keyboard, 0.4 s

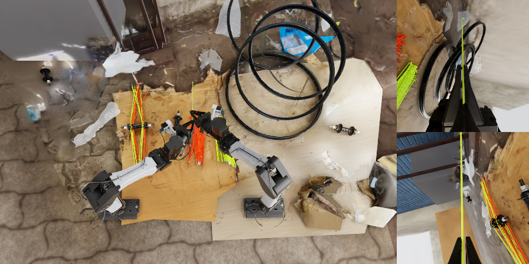R -10 961 413, -70 21 68, 1 96 -28, 7. L -11 944 356, 46 24 85, -1 -96 27, 2. Camera 1170, 2 95 31, 100 -2 0

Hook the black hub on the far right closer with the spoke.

R> d19 s16 l1 z32 L> a14 f1 w2 i1 q1 j4 x2
